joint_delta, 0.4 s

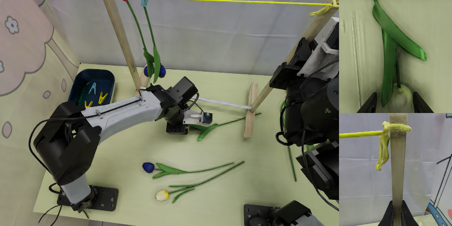R joints 34 61 61 -2 43 -1, 342 -217 400, 99 -16 -2, -16 -99 4, 12. L joints -42 113 76 -39 14 47, 274 3 25, 0 -33 -94, -100 2 -1, 50. Camera 54 5 718, 36 8 -93, 11 -99 -4

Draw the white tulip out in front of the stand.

R500500500500500500488 L500500484502507515489
